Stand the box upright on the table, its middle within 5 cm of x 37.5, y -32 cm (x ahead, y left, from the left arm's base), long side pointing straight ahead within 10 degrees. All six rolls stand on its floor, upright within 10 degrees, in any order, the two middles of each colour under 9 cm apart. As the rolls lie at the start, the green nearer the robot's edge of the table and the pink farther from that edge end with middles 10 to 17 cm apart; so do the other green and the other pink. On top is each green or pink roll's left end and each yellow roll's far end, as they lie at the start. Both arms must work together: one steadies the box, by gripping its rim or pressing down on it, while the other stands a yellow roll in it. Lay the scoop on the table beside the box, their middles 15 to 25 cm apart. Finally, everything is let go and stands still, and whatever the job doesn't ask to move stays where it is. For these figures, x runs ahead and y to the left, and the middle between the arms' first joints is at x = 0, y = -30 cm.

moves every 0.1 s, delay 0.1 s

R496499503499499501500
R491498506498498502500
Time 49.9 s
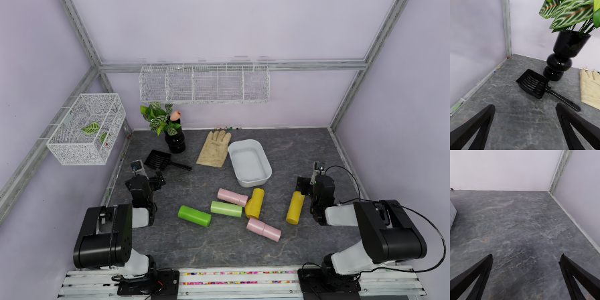C551 R596701377520543588598491483092 L419694377473531591595491531093

R480494514494496504460
R470489523493494506460
R463487527491492507462
R462492524488492508482
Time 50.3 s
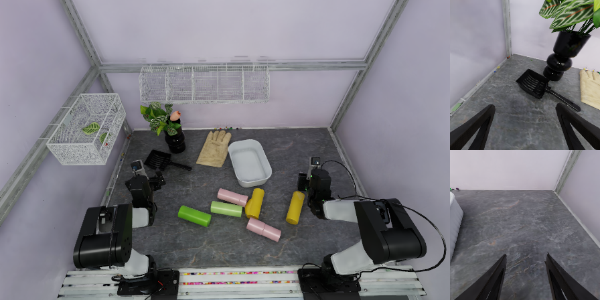C551 R590698382515547587599493487049 L419694377473531591595491531093

R463500520485492508491
R462505519483491508500
R461506518482491508500
R461504518483491508500
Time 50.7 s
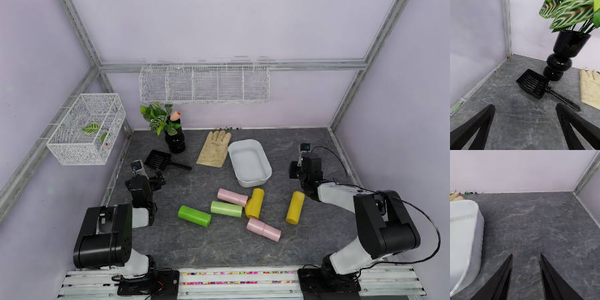C551 R579694391504555583600499496036 L419694377473531591595491531093

R460504518482490509500
R460505518482489509500
R465507514483490509500
R466509511483490508500
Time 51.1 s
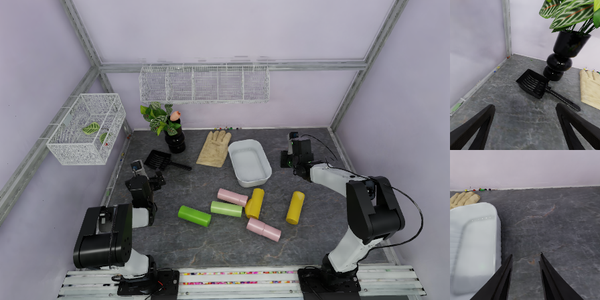C551 R568693400491566575600507505036 L419694377473531591595491531093

R469511509483491508500
R471510509485491508500
R477508504488493506500
R481508501489494505500
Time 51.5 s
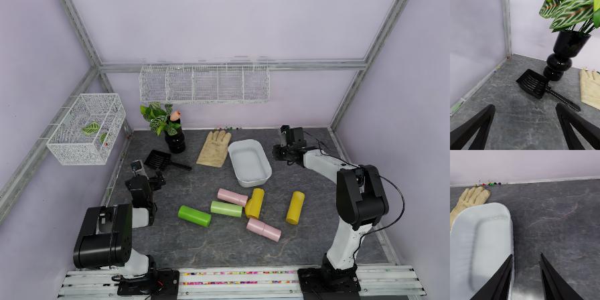C551 R560695406481574565598515512036 L419694377473531591595491531093

R483506501490494505500
R483504504492495505500
R484504503493495504500
R486504502493496504500
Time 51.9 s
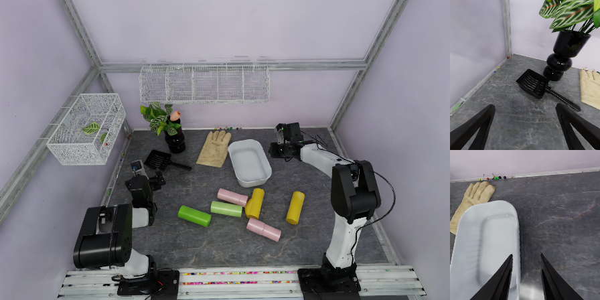C551 R556696408475577558597520515036 L419694377473531591595491531093

R489503501495496503500
R489503501495496503500
R489502501495496503500
R489502503495497503500
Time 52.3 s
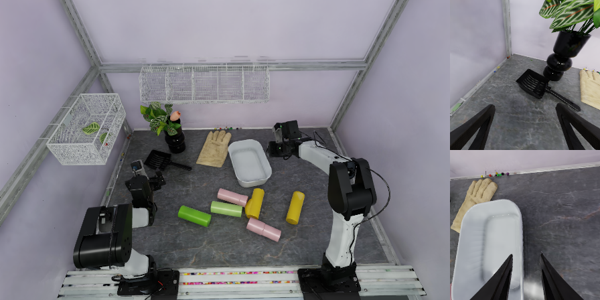C551 R554697409472579554596523517036 L419694377473531591595491531093

R491501501496497502500
R493502499497498502500
R495502498498498501500
R495501499
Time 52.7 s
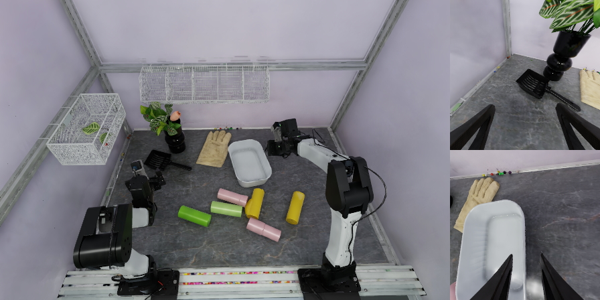C551 R552697410470580552595524518036 L419694377473531591595491531093

R495501499
R495501499
R496501500
R496500500
R497500500
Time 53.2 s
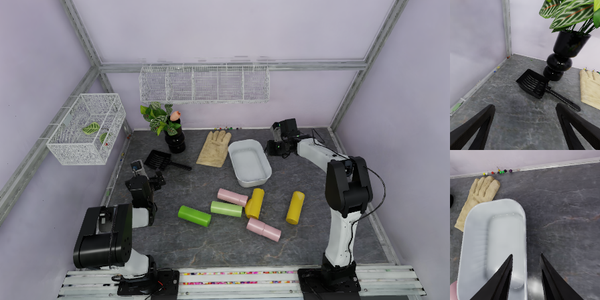C551 R552697410469580551595525518036 L419694377473531591595491531093

hold
hold
hold
hold
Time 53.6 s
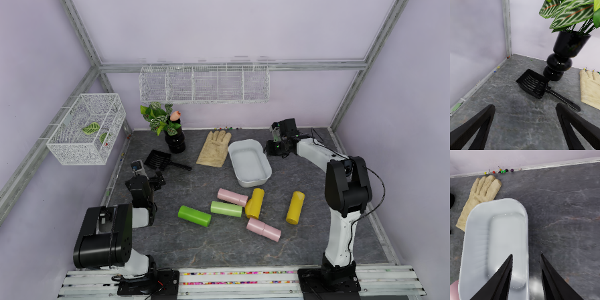C551 R551697409468580551595526519036 L419694377473531591595491531093

R498502503501500500495
R496505507502500500495
R492515510
R490524513503500501500
R491528513
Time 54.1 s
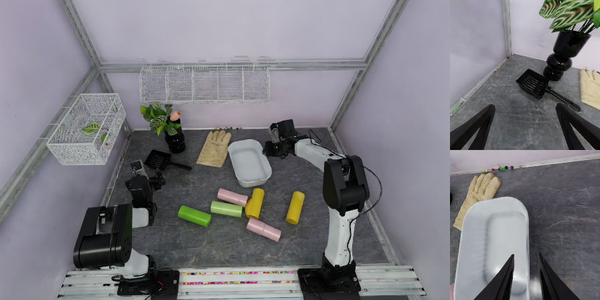C551 R549701410468581550595526520032 L419694377473531591595491531093

R493529512502501500500
R497521508
R499515504501501500500
R501506502
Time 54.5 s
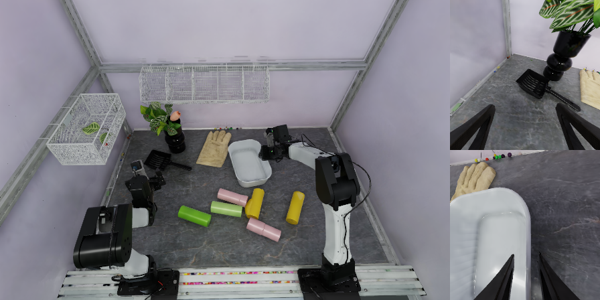C551 R547710413467581549594526521032 L419694377473531591595491531093

R502503501
R502503500
R503504499
R503505499
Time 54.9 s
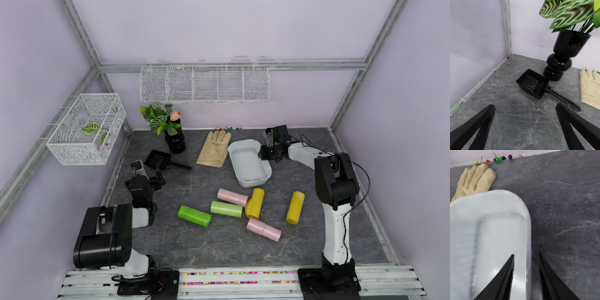C551 R546710413467580550594526521032 L419694377473531591595491531093

R503505498
R503504498499502500479
R502503499499502499479
R502500501500501500489
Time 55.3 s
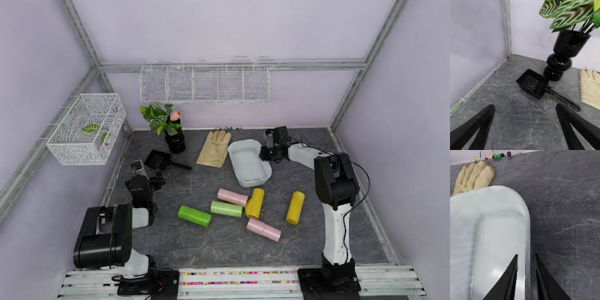C551 R547711413467580550594526521017 L419694377473531591595491531093

hold
hold
hold
R502500500500501499489
R501500500500501499489
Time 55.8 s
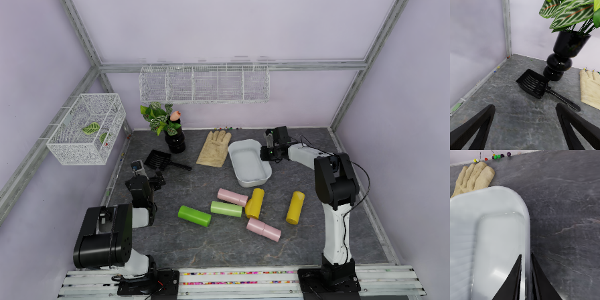C551 R547711413467580550594526520008 L419694377473531591595491531093

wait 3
R505500500
R510500500
R522500500
R529500499
R531500499
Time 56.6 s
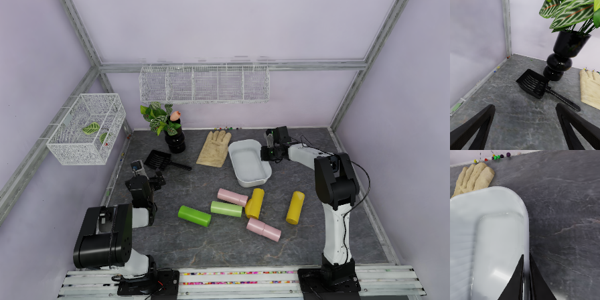C551 R547711413466580551594527520005 L419694377473531591595491531093

R533500498
R528500495
R523500493498498498496
R521500492498498498496
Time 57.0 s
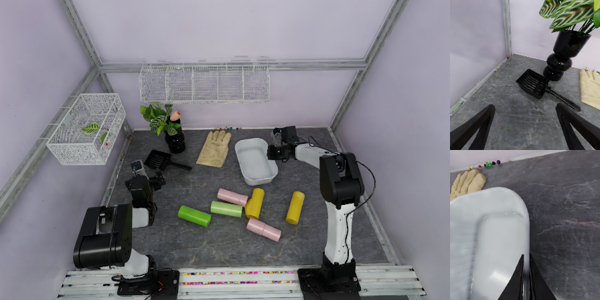C551 R555711415467578552594527519005 L419694377473531591595491531093

R519500492498498498496
R517500492497499498496
R516500492497499498496
R516500491497499498496
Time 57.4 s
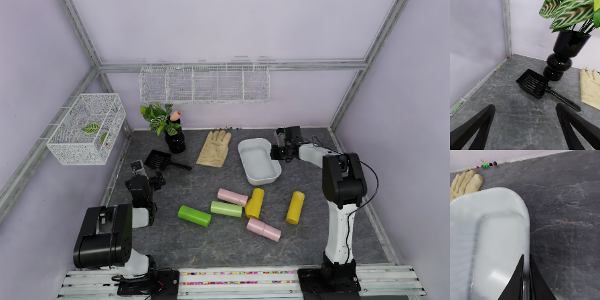C551 R559711415466578552594528520005 L419694377473531591595491531093

R517500491497499497496
R516500491497499497496
R513500491497499497496
R511500491497499497496
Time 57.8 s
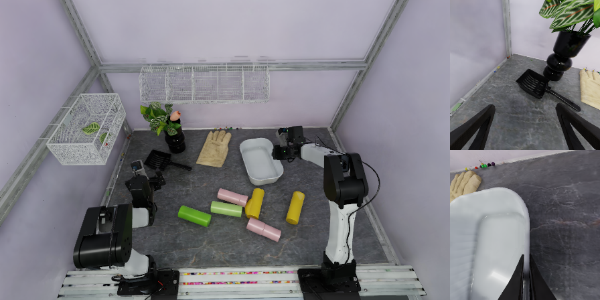C551 R561711416466578552594528520005 L419694377473531591595491531093

R510500491497500497496
R510500491497500498496
R509500491497500498496
R505500493
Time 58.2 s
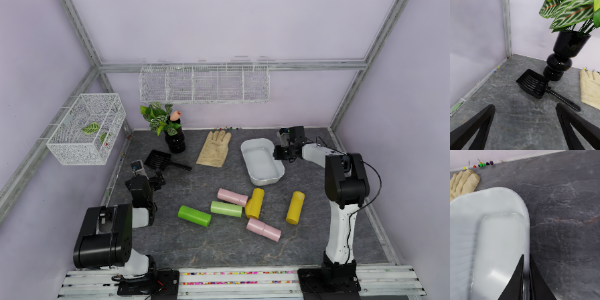C551 R563711415466579552594527520005 L419694377473531591595491531093

R501500496
R499501498
R498501499
hold
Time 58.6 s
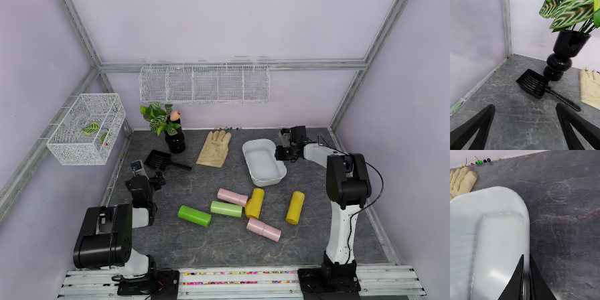C551 R564711414467580551594527520005 L419694377473531591595491531093

L502501500499499499500
L505502499497499498500
L511505498494496494464
L516505498492495492464
L522503499489492488481
L523505498486490486500
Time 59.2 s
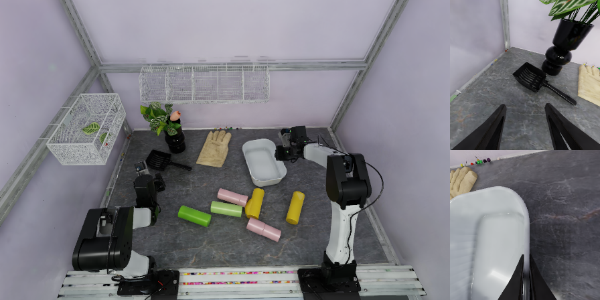C551 R564711414467580551594527520005 L424697376474539588594488532059

L525510495483488484500
L525517490480486483500
L525521487478485483500
L525522486477485483500
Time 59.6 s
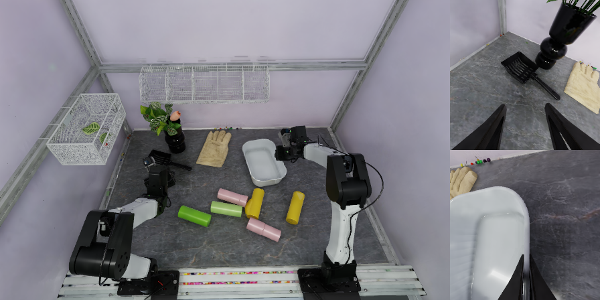C551 R564711414467580551594527520005 L434698378476554581589479541059

L525523485476485483500
L526525482475485484500
L528521480475485484500
L531518480476486484500
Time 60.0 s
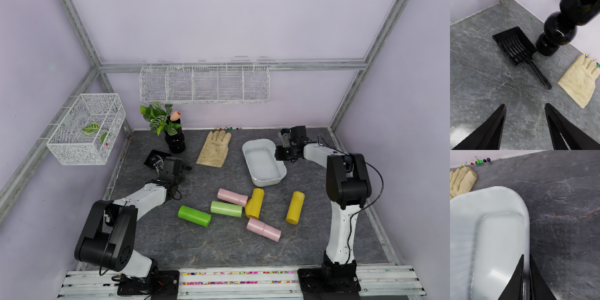C551 R564711414467580551594527520005 L445702377479572566580473554059

L534513480476487483500
L536511478475487483500
L537509477475487483500
L538508476474488483500
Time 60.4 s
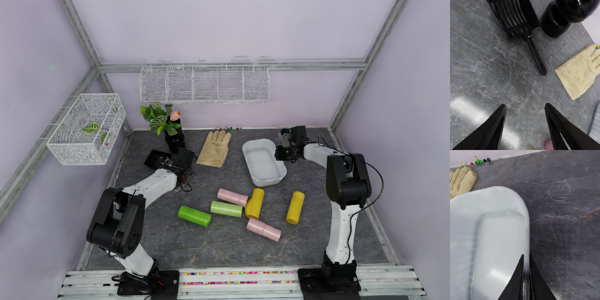C551 R564711414467580551594527520005 L456704375487586550568472567059

L539508475474488483500
L539507474474488483500
L539506473474488483500
L540505473473489483500
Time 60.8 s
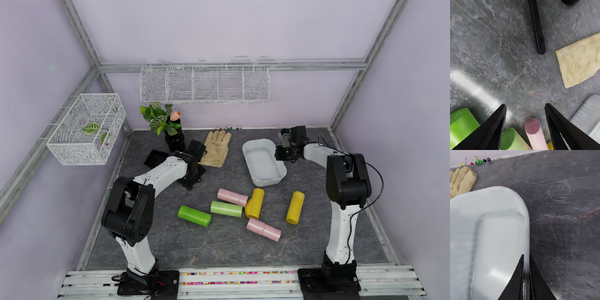C551 R564711414467580551594527520005 L470704373499595532556474579059

L540504474473489484500
L540503474474489484500
L528503476479491489500
L524502476480492490500
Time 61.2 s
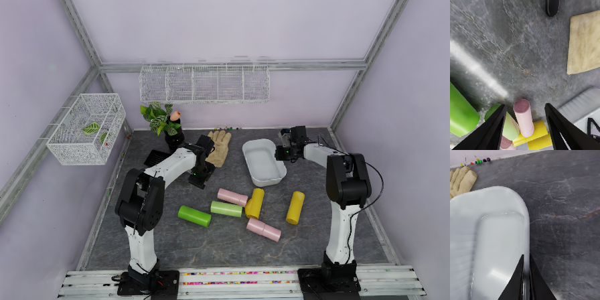C551 R564711414467580551594527520005 L483705370514598514545481587059

L522501479481493491500
L523501482482493491500
L518501483485495493500
L515501482486496495500
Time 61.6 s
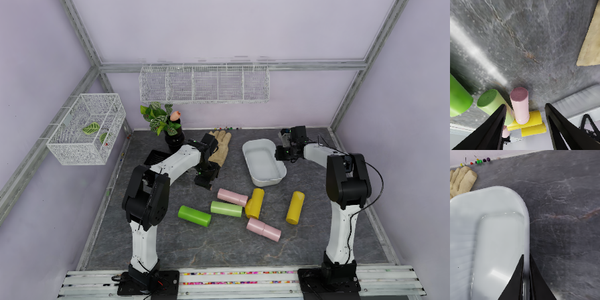C551 R564711414467580551594527520005 L490705368524597504538487592059

L512500484487496496500
L512500486488496496500
L511501487488497496500
L509501486489497497500
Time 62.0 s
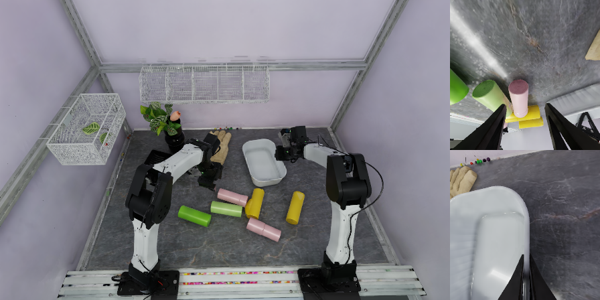C551 R564711414467580550594527520005 L494705366529596499534491594059

L510501487489497497500
L510501486489497497500
L508501488490498498500
L504501488491499499500
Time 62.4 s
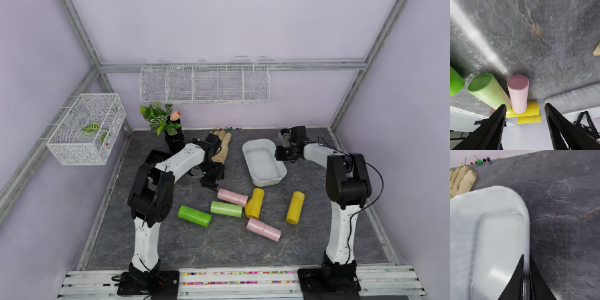C551 R564711414467580550594527519005 L497705366533594496532493595059

L501501489492499500500
L500501489493499501500
L500501490493499501500
L500501490493499501500
